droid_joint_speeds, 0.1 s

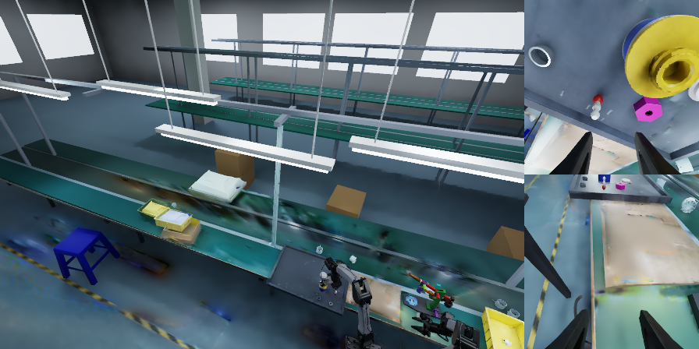R joints -16 81 29 -33 -60 -95, 223 -105 75, 27 83 -49, 96 -24 14, 53. L joints 36 115 95 -69 10 -83, 323 408 97, 10 -13 -99, 87 50 2, 44. Camera -861 589 1754, 80 25 -54, 30 -95 0

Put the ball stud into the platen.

[0.00, 0.00, 0.00, 0.00, 0.00, 0.00, 0.41, 0.12, -0.21, -0.32, 0.15, 0.14, -0.39, 0.53]
